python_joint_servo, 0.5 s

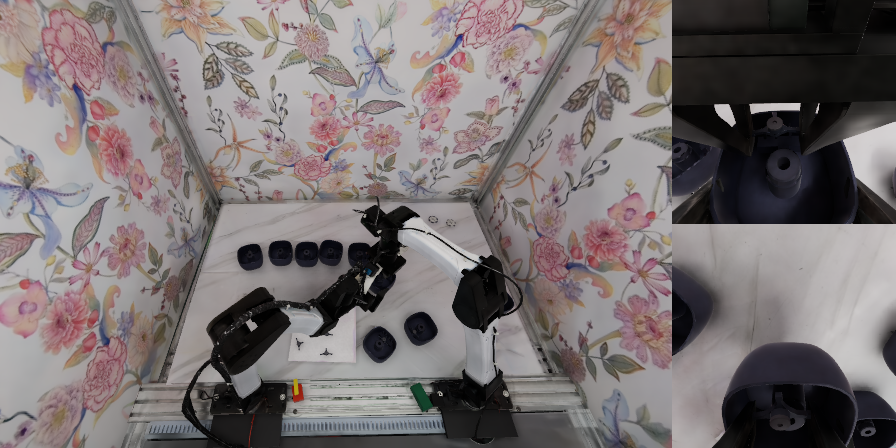R joints 35 118 107 -79 0 83, 321 -79 133, 0 1 -100, -75 -66 -1, 36. L joints -51 100 39 40 -2 -1, 293 -55 119, 61 -71 -35, -76 -65 -1, 83. Camera -126 75 910, 64 -1 -77, -2 -100 0
right.servo_j([0.604, 2.053, 1.867, -1.386, -0.008, 1.443])
right.gripper.move(0.036)
left.servo_j([-0.896, 1.744, 0.679, 0.700, -0.033, -0.015])
left.gripper.move(0.083)

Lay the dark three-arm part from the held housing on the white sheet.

right.servo_j([0.587, 2.067, 1.979, -1.499, -0.007, 1.422])
right.gripper.move(0.026)
left.servo_j([-0.898, 1.747, 0.679, 0.691, -0.035, -0.014])
left.gripper.move(0.072)
